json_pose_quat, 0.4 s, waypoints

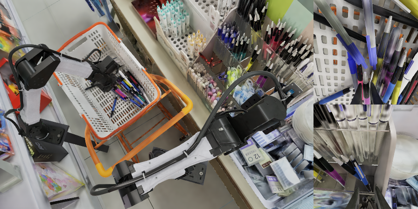R 236 -550 272, 65 -55 -52, -65 -76 -1, 21. L 320 122 -134, 14 0 -99, 87 -48 12, 10. Camera -11 -356 907, 25 20 -95, 25 -96 -14
{"right": {"position": [0.236, -0.550, 0.272], "rotation": [0.164, 0.818, -0.305, 0.459], "gripper": 0.021}, "left": {"position": [0.320, 0.122, -0.134], "rotation": [0.035, 0.858, 0.508, 0.059], "gripper": 0.010}}

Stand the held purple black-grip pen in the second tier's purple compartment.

{"right": {"position": [0.237, -0.459, 0.331], "rotation": [0.140, 0.787, -0.235, 0.553], "gripper": 0.042}, "left": {"position": [0.312, 0.100, 0.015], "rotation": [0.071, 0.858, 0.507, 0.025], "gripper": 0.000}}
